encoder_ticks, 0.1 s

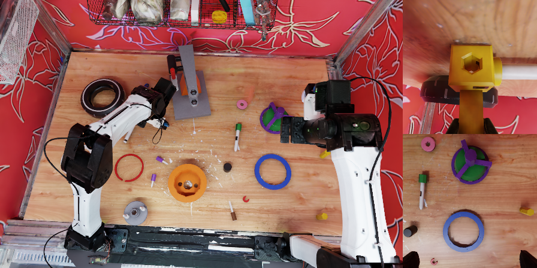R joints 3 83 92 -78 0 2, 306 -293 249, 37 0 -93, 0 -100 0, 93. L joints -24 126 97 -59 -45 84, 434 241 70, 31 64 -70, -94 33 -11, 20. Camera 24 -38 890, 38 2 -93, 5 -100 -1
2087,2988,3098,1163,2052,2071,93,1771,3481,3150,1375,1534,3005,20

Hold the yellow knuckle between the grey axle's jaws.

2087,2988,3098,1163,2052,2071,93,1771,3481,3150,1375,1534,3004,44
